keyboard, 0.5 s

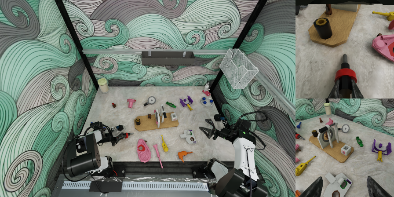R 346 668 358, -65 36 66, 71 1 70, 71. L -171 820 353, 73 58 37, 46 -1 -89, 20. Camera 861, 0 76 65, 100 0 0

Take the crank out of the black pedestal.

L> r1 x20
